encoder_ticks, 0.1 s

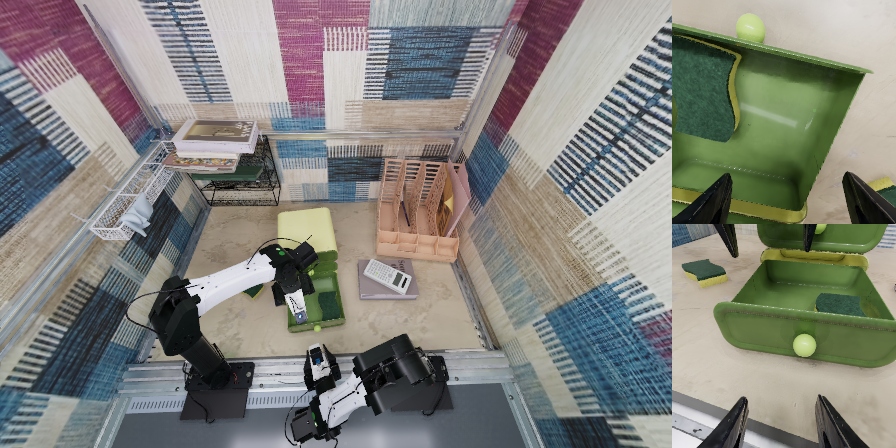R joints 111 114 53 -42 70 103, 51 5 52, 90 27 -34, 29 -96 1, 46. L joints -48 97 76 -66 2 113, 207 69 109, -1 -7 -100, -33 94 -6, 82. Camera -123 -54 893, 63 -2 -77, -3 -100 0
3316,3344,2653,1568,2843,3215,46,1506,3147,2911,1298,2067,3333,82

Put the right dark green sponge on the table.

3316,3344,2653,1568,2843,3215,46,1459,3216,2984,1316,2076,3350,82
